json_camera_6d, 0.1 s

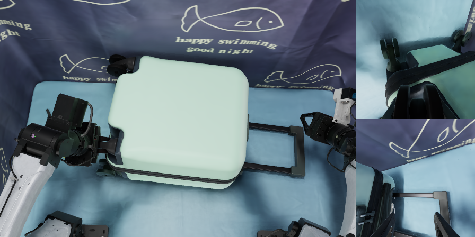R 361 5 955, -27 -35 90, 89 26 37, 53. L -212 66 911, 20 9 98, 11 -99 7, 43. Camera 1061, 0 -40 -92
{"right": {"position": [0.361, 0.005, 0.955], "rotation": [0.367, -0.900, -0.236, 0.889, 0.264, 0.374], "gripper": 0.053}, "left": {"position": [-0.212, 0.066, 0.911], "rotation": [-0.974, -0.090, 0.206, 0.107, -0.991, 0.074], "gripper": 0.043}}

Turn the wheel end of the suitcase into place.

{"right": {"position": [0.361, 0.005, 0.955], "rotation": [0.366, -0.900, -0.236, 0.889, 0.264, 0.374], "gripper": 0.052}, "left": {"position": [-0.212, 0.062, 0.912], "rotation": [-0.982, -0.038, 0.183, 0.051, -0.996, 0.069], "gripper": 0.018}}
